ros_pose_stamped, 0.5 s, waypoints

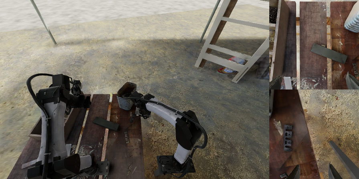R 302 -66 122, 25 -8 -97, -24 -97 2, 40. L 278 304 311, 45 -1 -89, -1 -100 1, 92. Camera -91 14 849, 66 -3 -75, -3 -100 1
right_pose: {position: {x: 0.3024, y: -0.0662, z: 0.1223}, orientation: {x: 0.984, y: -0.118, z: 0.128, w: 0.025}}
right_gripper: {position: 0.0402}
left_pose: {position: {x: 0.2779, y: 0.3036, z: 0.3115}, orientation: {x: 0.972, y: -0.002, z: 0.234, w: 0.005}}
left_gripper: {position: 0.0918}

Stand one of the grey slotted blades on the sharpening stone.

right_pose: {position: {x: 0.3214, y: 0.0098, z: 0.0572}, orientation: {x: 0.977, y: -0.174, z: 0.122, w: 0.029}}
